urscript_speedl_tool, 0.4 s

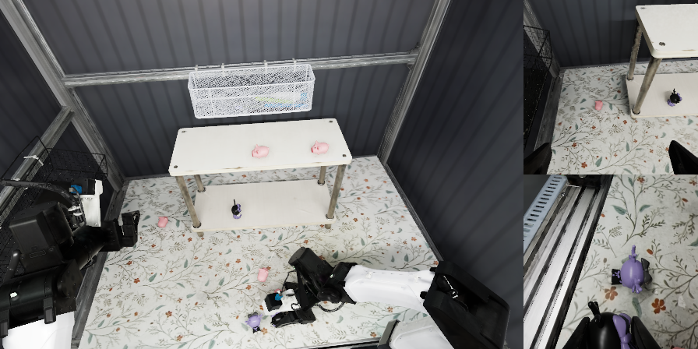R 14 807 237, -70 67 -27, -34 2 94, 35. L -342 499 357, -1 48 88, 100 -1 1, 94. Camera 874, -3 72 69, 100 4 0

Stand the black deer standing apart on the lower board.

speedl(in_tool([0.015, 0.006, -0.010, -0.03, 0.02, -0.02]), a=5) # right
rq_move(173) # right
speedl(in_tool([0.000, 0.000, 0.000, 0.00, 0.00, 0.00]), a=5) # left
rq_move(0) # left
